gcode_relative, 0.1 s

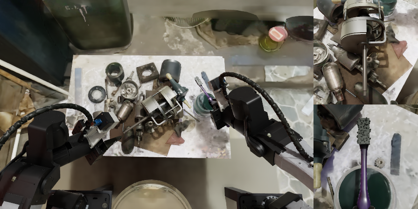R 320 -119 105, 57 33 -75, 50 -87 0, 10. L 212 177 180, 42 -62 -66, -82 -58 2, 44. Camera 125 50 778, 27 1 -96, 1 -100 -1

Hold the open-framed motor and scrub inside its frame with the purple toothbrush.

T1 G91 G1 X-0.1 Y0.2 Z-3.6 A-0.1 B-0.1 C0.0 S0.0
T2 G91 G1 X0.0 Y0.0 Z0.0 A0.0 B0.0 C0.0 S44.5
